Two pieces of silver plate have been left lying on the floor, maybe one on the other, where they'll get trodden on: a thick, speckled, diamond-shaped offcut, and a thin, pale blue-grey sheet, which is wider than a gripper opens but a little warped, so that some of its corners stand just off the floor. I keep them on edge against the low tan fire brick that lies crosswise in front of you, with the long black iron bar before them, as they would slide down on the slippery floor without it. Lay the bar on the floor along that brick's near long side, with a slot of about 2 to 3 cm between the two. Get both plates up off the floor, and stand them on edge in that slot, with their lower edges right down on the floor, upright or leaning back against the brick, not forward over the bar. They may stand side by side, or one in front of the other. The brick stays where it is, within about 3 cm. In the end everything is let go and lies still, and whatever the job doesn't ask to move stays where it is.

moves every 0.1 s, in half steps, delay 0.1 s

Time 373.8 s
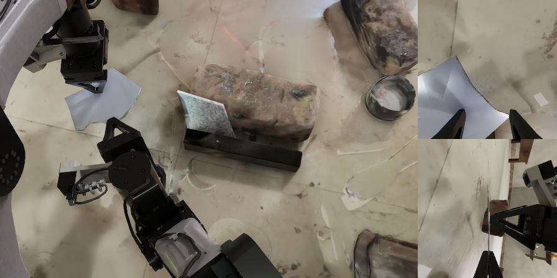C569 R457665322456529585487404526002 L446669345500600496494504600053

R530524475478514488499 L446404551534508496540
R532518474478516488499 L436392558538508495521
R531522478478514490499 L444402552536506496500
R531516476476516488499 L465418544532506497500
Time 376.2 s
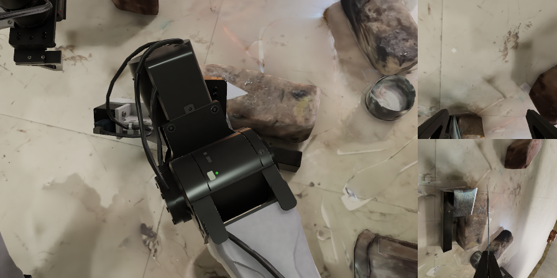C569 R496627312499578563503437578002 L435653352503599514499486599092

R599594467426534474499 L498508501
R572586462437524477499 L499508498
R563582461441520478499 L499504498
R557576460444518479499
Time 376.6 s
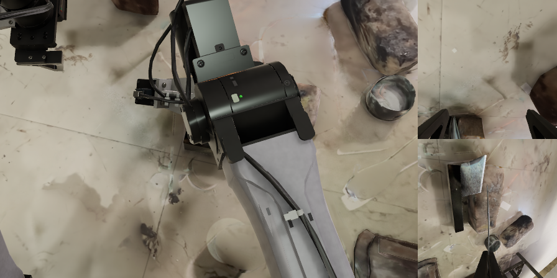C569 R508631314512588546512453588002 L435654353503599513499487599092

R557572467446520480499
R553570468451518483499
R544570464453514482499
R537566464456510484499
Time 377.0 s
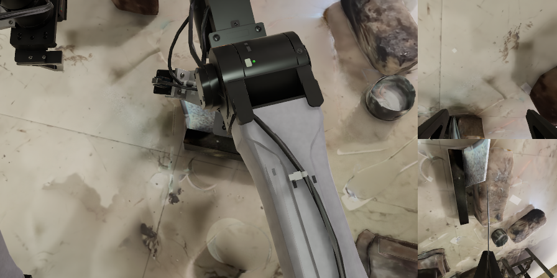C569 R514634315517592536517462591002 L435654353503599513499487599092

R534562467458510485499
R537562468458510485499
R534564467458508485499
R532564468458508485499
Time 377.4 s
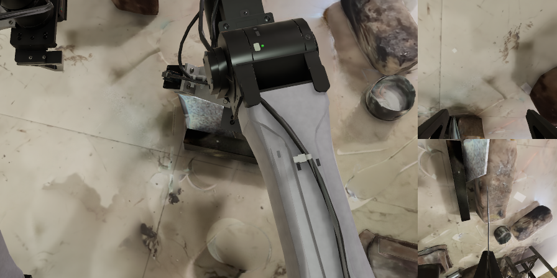C569 R517634316518593532519465592002 L435654353503599513499487599092

R532564466458508485499
R527562465460506485499
R522560462463504486499
R520558461463504486499
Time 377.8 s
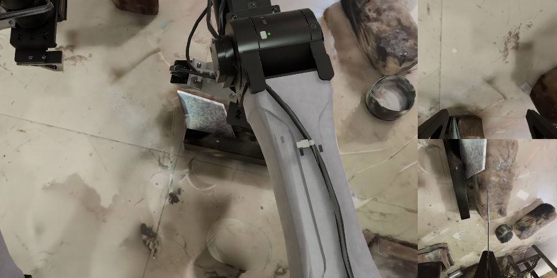C569 R519635317520594529521467592002 L435654353503599513499487599092

R518556461463504486499
R518556461463504486499
R518558461465502487499
R516552462468502489499
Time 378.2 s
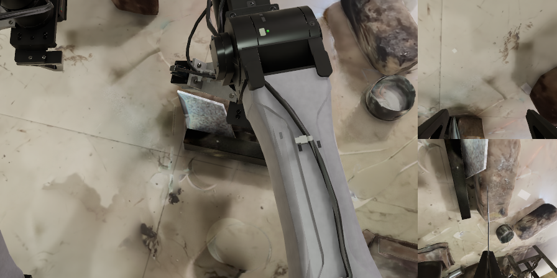C569 R519637317520594526521469593002 L435654353503599513499487599092

R517536464474502489499
R515524466479502492499
R513516473485502492499
R509510481490502495499
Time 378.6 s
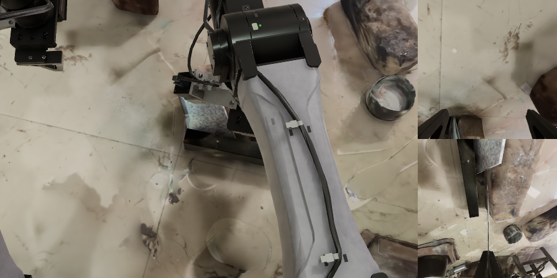C569 R520641314523596517521478595002 L435654353503599513499487599092

R505504490
hold
hold
hold
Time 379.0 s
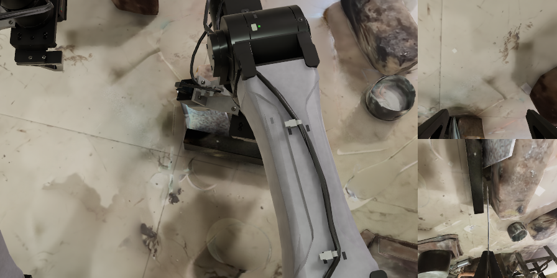C569 R521642312525596514521481596002 L435654353503599513499487599092

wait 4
R503514510497500503499
R505528517493500504499
R509540522489500505499
R506542527488498508499
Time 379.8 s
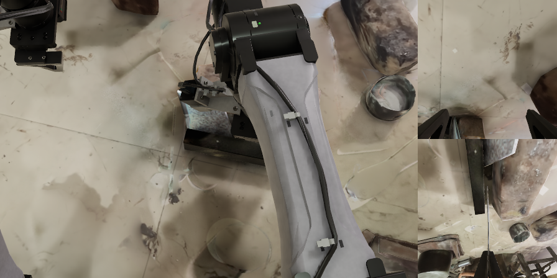C569 R522646312526596509522484596002 L435654353503599513499487599092

R502536529490496509499
R498530530491496511499
R496528522491494511499
R492526517491494511499
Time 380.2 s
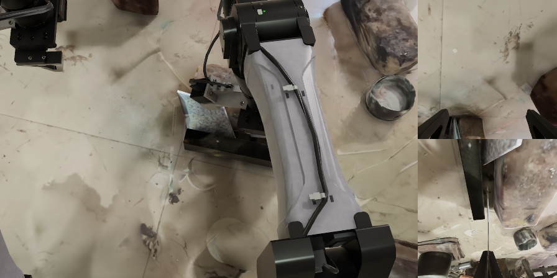C569 R525654316526597502524492597002 L435654353503599513499487599092

R492528509491494511499
R490526507491494511499
R490524507493494510499
R490522509493494510499
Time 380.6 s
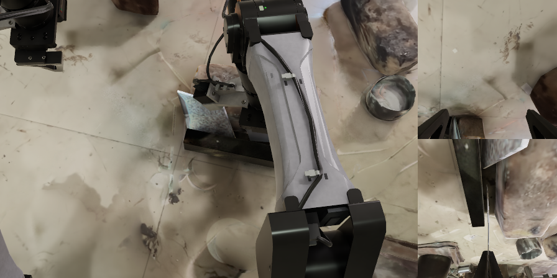C569 R525659318524597496524498597002 L435654353503599513499487599092

R490518509495496510499
R490516509496496509499
R490512507496496509499
R490510507496496509499
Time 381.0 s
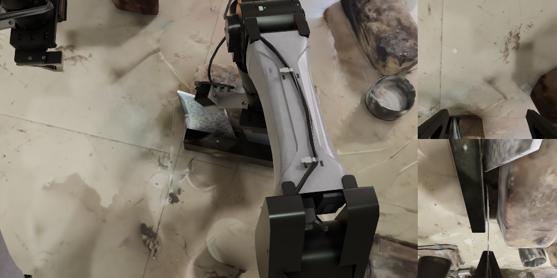C569 R526663318523597493524502597002 L435654353503599513499487599092

R490516509496494509499
R490520507494496508499
R489520505494496508499
R489520505494496508499
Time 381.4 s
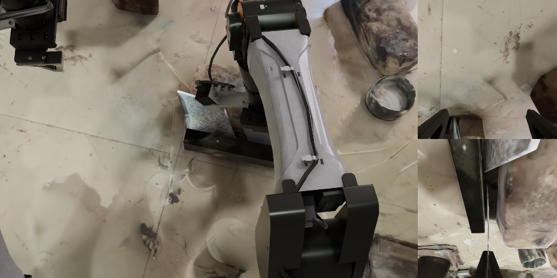C569 R526663319523597492524502597002 L435654353503599513499487599092

R489520505496496507499
R489520505496496507499
R489520505496496507499
R489520505496496507499
R488520503496496507499
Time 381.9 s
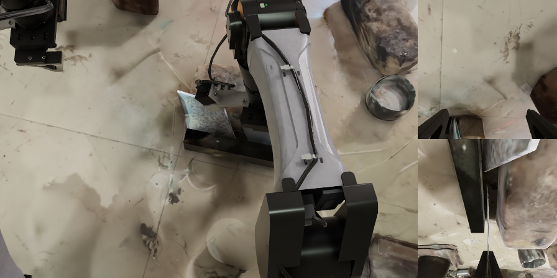C569 R526663319523597492523503597002 L435654353503599513499487599092

R488518503496498507499
R488518503498498507499
R488518501498500507499
R488518501497500505499
